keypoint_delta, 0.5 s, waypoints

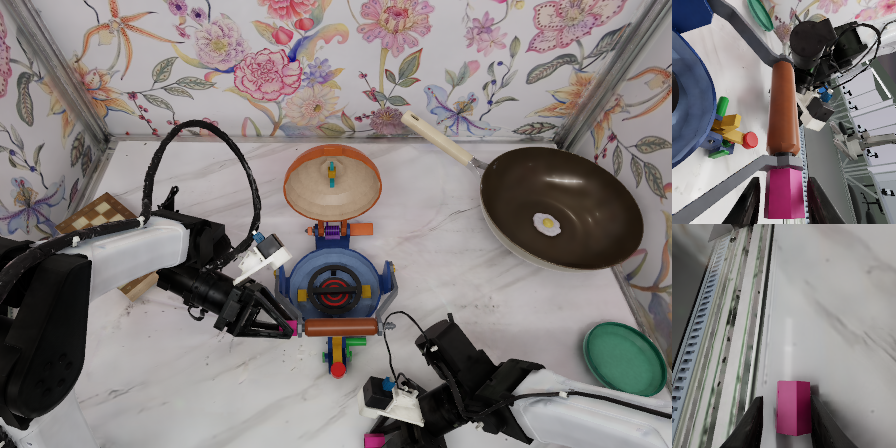R 78 676 79, -72 62 -30, -5 38 92, 34. L -67 570 218, 89 26 -37, 0 -82 -57, 35. Camera 696, 1 81 58, 100 -1 0

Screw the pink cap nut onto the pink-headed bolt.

R500502501500504505502503505 L497504498504487503504498503
